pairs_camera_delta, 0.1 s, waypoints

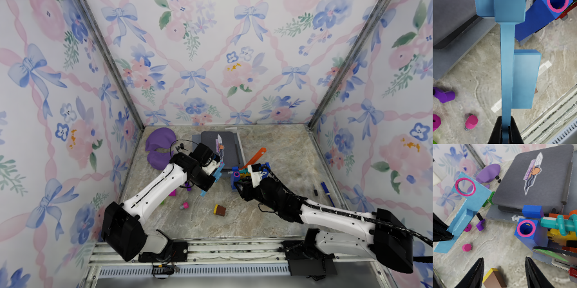R 106 171 789, -62 -23 75, 78 -7 62, 47. L -36 176 785, 30 47 83, 77 39 -50, 7. Camera 900, 0 -62 -78

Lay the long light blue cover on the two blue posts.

R: position x=-40 y=-33 z=-25 rotation rx=-1.4 ry=-12.7 rz=+20.7 grip=-1 | L: position x=+12 y=-24 z=-1 rotation rx=+5.0 ry=+1.5 rz=-4.3 grip=-7
